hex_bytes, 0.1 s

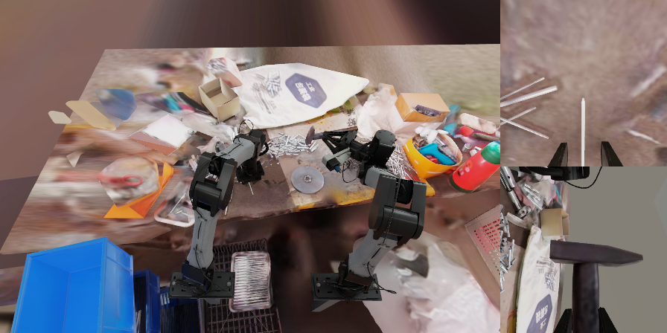R 242 727 600, -79 5 61, -3 -100 5, 21. L -25 934 540, 0 100 -1, 96 0 29, 29. Camera 946, -2 83 55, 100 3 0

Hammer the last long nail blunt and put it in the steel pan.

800800800800800800FFF8017FB80D800800800DBF
